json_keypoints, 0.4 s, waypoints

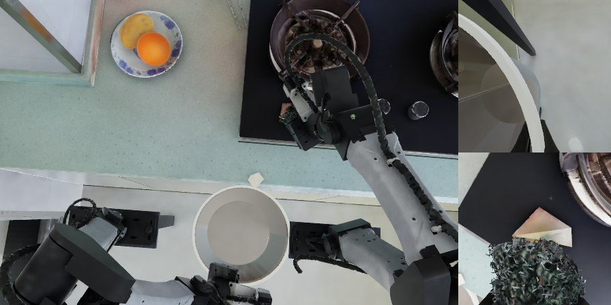R 255 -160 80, 25 16 -95, 57 -82 1, 53. L -104 -34 -38, 10 -39 -91, -98 10 -15, 12. Camera 49 -9 816, 18 1 -98, 7 -100 0
{"right": {"points": [225.4, -179.4, 194.3, 234.8, -129.9, 79.5, 276.2, -190.1, 80.1]}, "left": {"points": [-116.3, 13.1, 72.0, -119.4, -32.4, -40.1, -88.4, -35.5, -35.3]}}

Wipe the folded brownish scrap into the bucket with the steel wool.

{"right": {"points": [194.0, -149.2, 184.4, 182.9, -101.5, 69.5, 241.3, -138.6, 69.3]}, "left": {"points": [-116.4, 12.9, 71.9, -113.9, -33.2, -39.3, -94.2, -35.2, -36.2]}}
